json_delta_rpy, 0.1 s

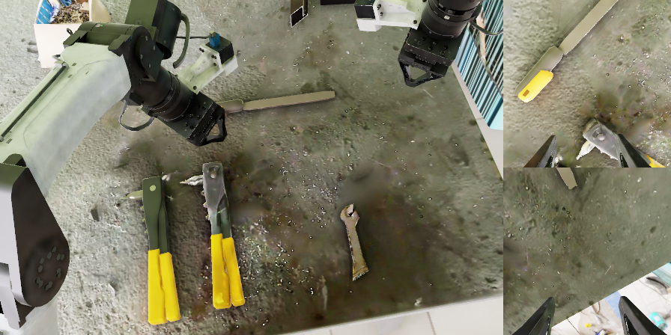R 444 -240 121, 9 14 -99, 82 -57 0, 63. L 431 90 91, 11 -30 -95, -77 -62 11, 58. Camera 3 -3 718, 48 5 -88, -15 -98 -14

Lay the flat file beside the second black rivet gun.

{"left": {"position": {"x": 7.0, "y": -1.6, "z": -1.8}, "rotation": {"roll": -1.1, "pitch": -1.2, "yaw": -3.5}, "grip": 0.60}}
